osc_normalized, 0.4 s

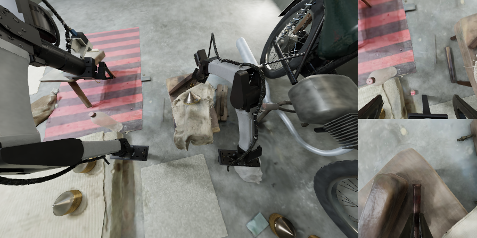R 529 -89 319, 48 8 -87, -34 -90 -27, 9. L 272 360 583, 47 2 -88, 2 -100 -1, 93. Camera -39 5 884, 40 4 -92, 5 -100 -3

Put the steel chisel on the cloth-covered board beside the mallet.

[-0.001, -0.001, 0.004, -0.005, 0.008, 0.000, 1.00, 0.000, 0.000, 0.000, 0.000, 0.000, 0.000, -1.00]
